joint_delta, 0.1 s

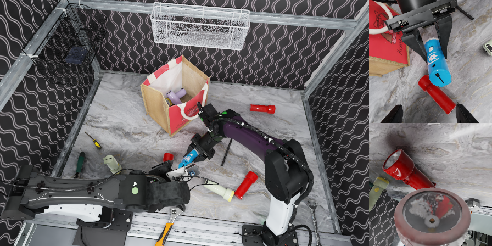R joints 37 113 86 -59 -43 67, 235 16 113, -37 57 -73, -54 -77 -33, 33. L joints -81 66 53 -49 -41 -9, 151 63 195, 70 -25 -67, -67 -55 -50, 57. Camera -85 20 884, 53 4 -85, 11 -99 2

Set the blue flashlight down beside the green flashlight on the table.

R505498524481462513479 L499503507507488491501
